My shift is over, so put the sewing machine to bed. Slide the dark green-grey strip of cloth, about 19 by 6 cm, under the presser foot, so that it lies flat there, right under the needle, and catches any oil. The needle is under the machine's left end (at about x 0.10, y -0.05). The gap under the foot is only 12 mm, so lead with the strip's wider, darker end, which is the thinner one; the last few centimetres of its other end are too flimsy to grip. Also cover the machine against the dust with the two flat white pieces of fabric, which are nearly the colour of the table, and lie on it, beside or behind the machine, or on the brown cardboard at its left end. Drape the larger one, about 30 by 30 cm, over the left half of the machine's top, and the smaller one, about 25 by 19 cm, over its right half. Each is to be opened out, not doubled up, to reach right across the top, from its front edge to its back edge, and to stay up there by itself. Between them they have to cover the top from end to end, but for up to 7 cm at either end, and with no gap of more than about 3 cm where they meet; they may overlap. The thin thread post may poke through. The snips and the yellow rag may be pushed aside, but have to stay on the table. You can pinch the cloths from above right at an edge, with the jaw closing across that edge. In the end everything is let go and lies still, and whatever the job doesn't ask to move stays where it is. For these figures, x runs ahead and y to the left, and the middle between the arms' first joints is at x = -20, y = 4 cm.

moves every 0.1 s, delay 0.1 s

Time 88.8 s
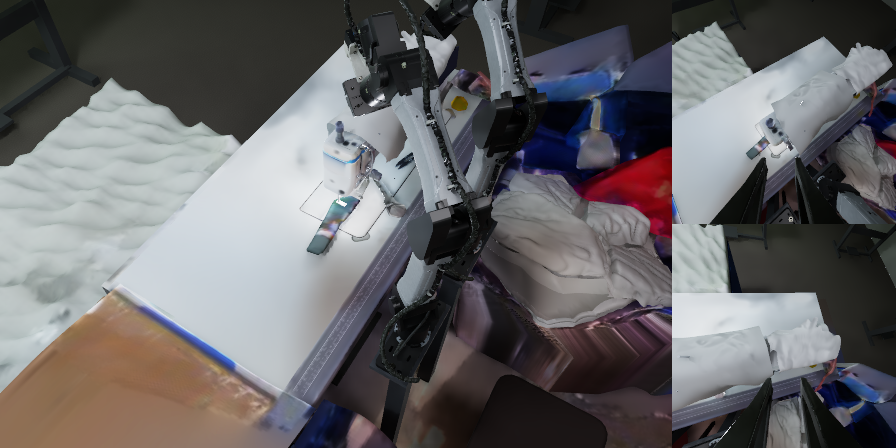C552 R550685521465574558565475571031 L513687464480576562592493538030

hold
hold
hold
hold
hold
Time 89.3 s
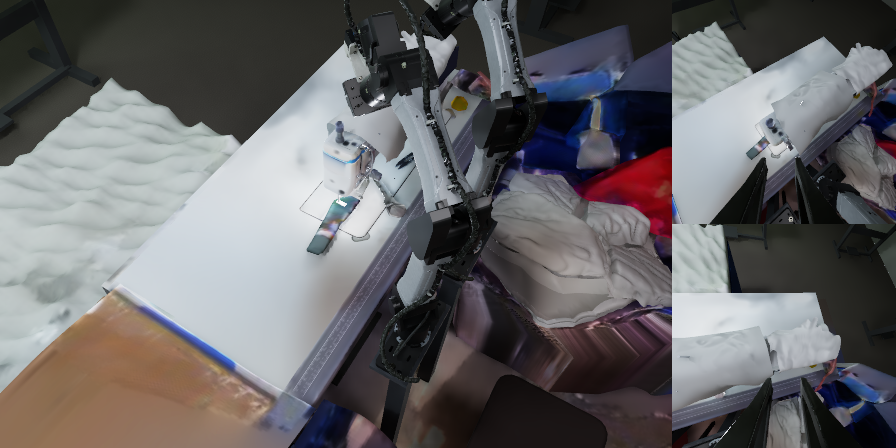C552 R550685521465574558565475571031 L513687464480576562592493538030

hold
hold
hold
hold
hold
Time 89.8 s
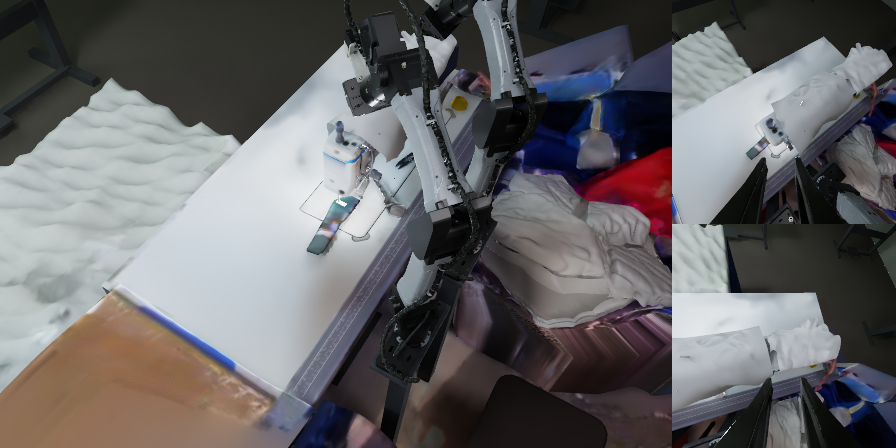C552 R550685521465574558565475571031 L513687464480576562592493538030

done
